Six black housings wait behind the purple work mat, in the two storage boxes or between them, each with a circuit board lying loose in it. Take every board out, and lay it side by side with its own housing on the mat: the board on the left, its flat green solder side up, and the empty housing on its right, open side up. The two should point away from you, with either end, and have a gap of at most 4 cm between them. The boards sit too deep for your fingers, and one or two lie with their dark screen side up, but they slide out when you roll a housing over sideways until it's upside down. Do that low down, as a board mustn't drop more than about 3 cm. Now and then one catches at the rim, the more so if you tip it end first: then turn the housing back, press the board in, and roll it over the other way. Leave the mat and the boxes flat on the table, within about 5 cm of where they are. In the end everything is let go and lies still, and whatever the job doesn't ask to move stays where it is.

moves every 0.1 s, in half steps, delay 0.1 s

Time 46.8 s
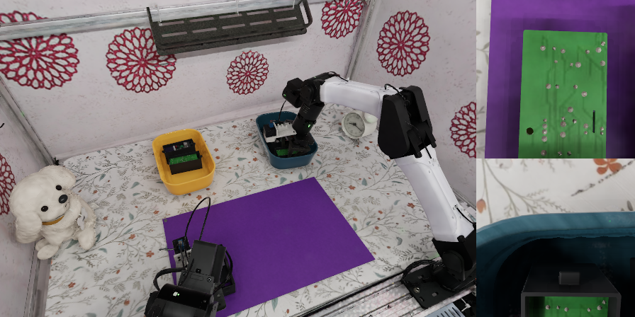C544 R541655413470595495480499598058 L479659306486589543594499533048

R500512500
R500512500
R501512498
R501510498
R503508499
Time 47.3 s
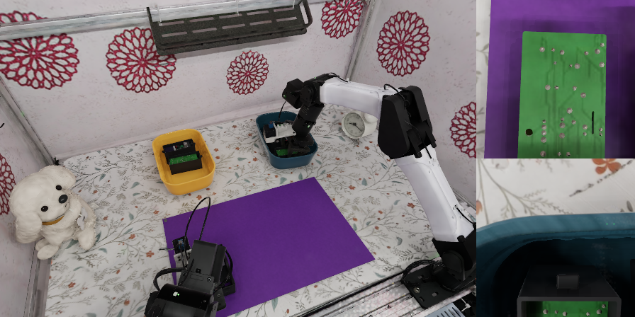C544 R541656413470595495481499598058 L479659306486589543594499533048

R503506499
R503504499
R501502496
R501502496
R501502496
R503502497
R503502497
R503502497
R503502497
R503502497
R501502496498500499460
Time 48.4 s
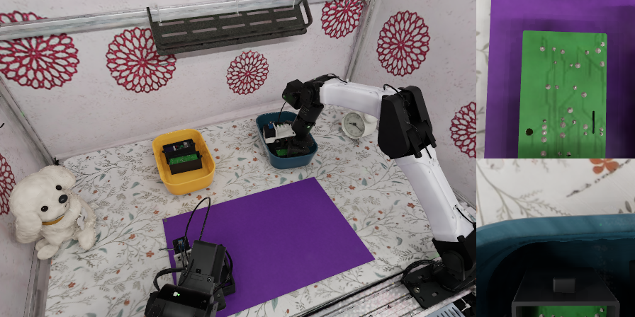C544 R541657413470595496482499598057 L479659306486589543594499533048

R501502496498500499460
R501502498500500500461
R501502498500500500461
R501502498498500499461
hold
